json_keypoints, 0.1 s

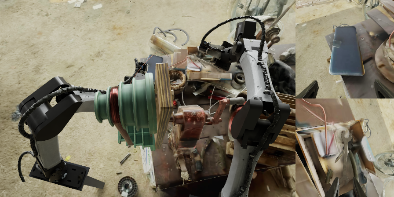R 580 -195 131, 46 35 -82, 89 -16 43, 23. L 436 80 60, 83 -6 -55, -9 -100 -1, 93. Camera -10 -48 790, 45 11 -89, 24 -97 0
{"right": {"points": [525.0, -237.4, 229.1, 560.7, -191.9, 121.7, 599.3, -198.6, 140.4]}, "left": {"points": [336.7, 88.1, 126.2, 431.5, 24.1, 59.1, 441.3, 136.5, 60.6]}}

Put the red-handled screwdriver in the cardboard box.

{"right": {"points": [488.0, -254.3, 245.8, 514.8, -220.7, 131.4, 556.4, -225.8, 148.7]}, "left": {"points": [336.7, 88.2, 126.1, 431.3, 23.9, 58.9, 441.2, 136.7, 60.4]}}
